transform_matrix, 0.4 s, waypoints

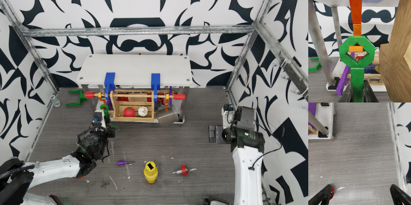R 269 -361 225, 57 -5 -82, -6 -100 2, 93. L 366 134 208, 100 -4 -6, -4 -100 0, 17. Camera -110 -83 889, 63 0 -77, -1 -100 -1
right matrix: 0.820 -0.061 0.570 0.269 -0.040 -0.998 -0.049 -0.361 0.571 0.017 -0.821 0.225; gripper: 0.093
left matrix: 0.062 -0.044 0.997 0.366 0.001 -0.999 -0.044 0.134 0.998 0.004 -0.062 0.208; gripper: 0.017

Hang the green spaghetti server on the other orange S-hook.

right matrix: 0.820 -0.061 0.570 0.269 -0.042 -0.998 -0.047 -0.361 0.571 0.015 -0.820 0.224
left matrix: 0.071 -0.044 0.997 0.365 -0.001 -0.999 -0.044 0.134 0.997 0.002 -0.071 0.205; gripper: 0.045
